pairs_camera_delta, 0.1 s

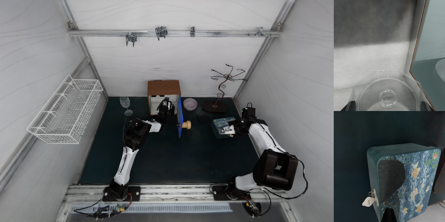R 411 125 883, -8 25 97, -16 -96 23, 0. L 13 -49 1049, 22 -62 75, 97 17 -15, 70. Camera 883, 1 -64 -77

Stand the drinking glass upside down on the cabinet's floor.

R: position x=+0 y=+0 z=+0 | L: position x=+7 y=-14 z=+30 rotation rx=-2.6 ry=-0.8 rz=+2.1 grip=-5
